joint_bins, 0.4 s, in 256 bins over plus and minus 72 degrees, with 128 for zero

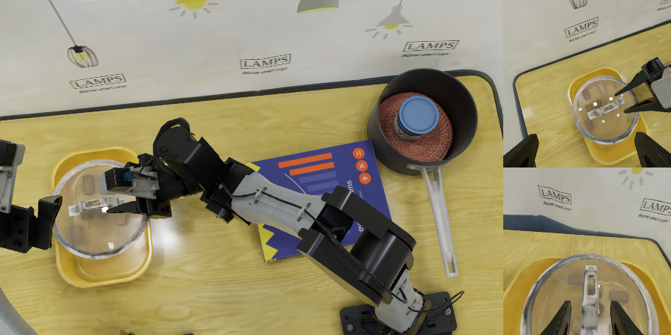R joints 47 115 66 22 -41 -19, 273 225 125, -2 94 -34, 100 3 2, 39. L joints 37 75 82 -76 32 54, 266 317 260, 55 -25 -80, -40 -92 0, 92. Camera 59 24 1056, 24 -4 -97, -16 -99 0

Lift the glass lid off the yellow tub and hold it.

128 131 128 131 128 127 83 128 128 128 128 128 128 253
